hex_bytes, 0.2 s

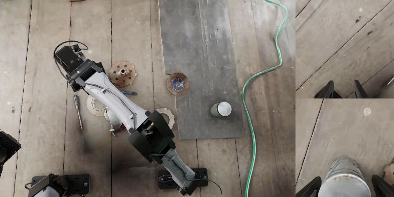R -139 731 224, -12 94 31, 91 -2 41, 84. L -346 634 -32, -21 96 19, 66 0 75, 34. Camera 768, 13 97 19, 99 -13 0

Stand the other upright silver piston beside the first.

7FF7F58088008008001738008008008008008009F6
